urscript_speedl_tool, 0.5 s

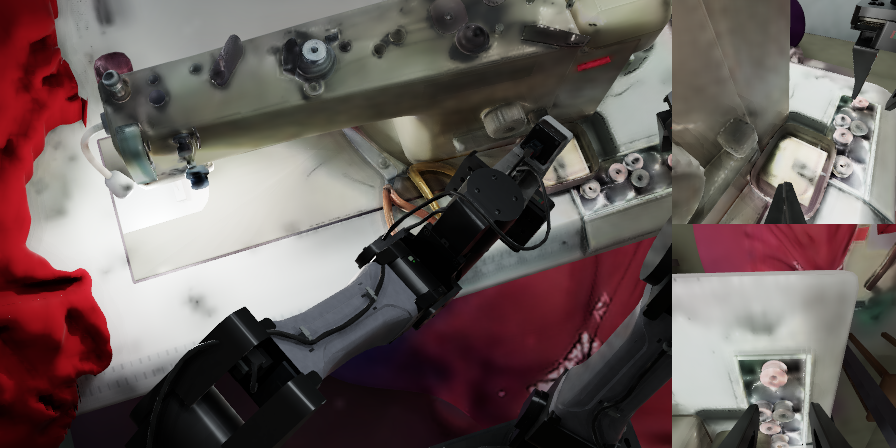R 378 950 358, -5 100 -1, 28 1 -96, 38. L 215 934 348, 62 41 67, 73 1 -68, 0. Camera 989, 0 96 29, 100 0 0

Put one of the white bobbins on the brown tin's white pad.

speedl(in_tool([0.000, 0.001, -0.001, 0.00, 0.00, -0.01]), a=5) # right
rq_move(153) # right
speedl(in_tool([-0.001, 0.001, 0.001, 0.00, 0.00, 0.00]), a=5) # left
rq_move(255) # left
